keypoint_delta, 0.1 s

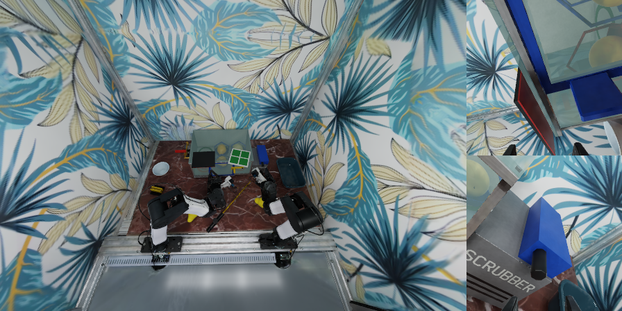R 217 783 478, 6 10 99, 70 -71 3, 36. L -106 744 428, -35 0 94, -26 96 -10, 44. Camera 923, 2 80 60, 100 -3 0

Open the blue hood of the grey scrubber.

R498502528492488500487496501 L485500496519496509517505506
